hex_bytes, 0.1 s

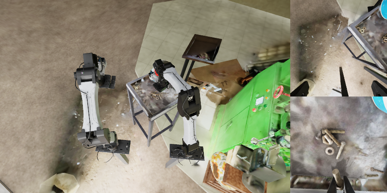R 112 887 558, -1 100 6, 77 -3 64, 11. L -213 687 478, 5 88 46, 100 -1 -9, 95. Camera 988, 1 87 50, 100 -1 0

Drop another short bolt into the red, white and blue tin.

86786474F7B389C7A2EDB800800800800800800000
